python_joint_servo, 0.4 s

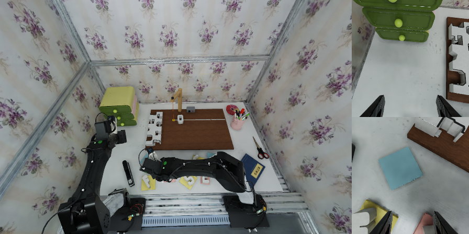R joints 75 119 88 -33 23 39, 186 150 72, 49 28 -82, 52 -86 1, 52. L joints 11 65 51 -32 2 2, 323 361 186, 70 10 -71, 14 -99 0, 67. Camera -124 35 866, 64 0 -77, -2 -100 -2
right.servo_j([1.312, 2.077, 1.533, -0.581, 0.408, 0.680])
right.gripper.move(0.052)
left.servo_j([0.191, 1.128, 0.888, -0.550, 0.027, 0.037])
left.gripper.move(0.067)

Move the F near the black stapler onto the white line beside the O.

right.servo_j([1.428, 2.088, 1.590, -0.621, 0.415, 0.710])
right.gripper.move(0.051)
left.gripper.move(0.068)
